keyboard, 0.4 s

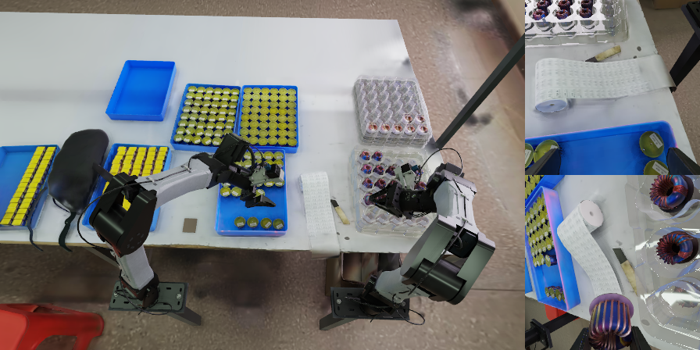R 331 810 389, -58 73 36, 72 67 -18, 29. L 33 806 415, 81 58 -10, -13 1 -99, 80. Camera 913, 0 86 51, 100 0 0

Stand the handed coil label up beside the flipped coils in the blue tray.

R> a53 r8 w6 i3 j11 x11 L> d23 r11 w9 k2 e3 l10
